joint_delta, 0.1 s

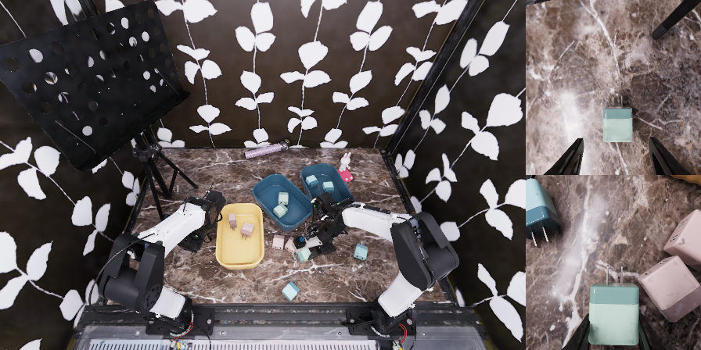R joints 27 97 55 -47 -30 -85, 209 -105 31, -22 45 -87, 92 38 -4, 40. L joints -18 84 53 -61 -30 -97, 237 314 71, 9 49 -87, 98 -20 -1, 64. Camera -129 59 867, 64 0 -77, 0 -100 1

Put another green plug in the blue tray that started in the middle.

R466438590321502462460
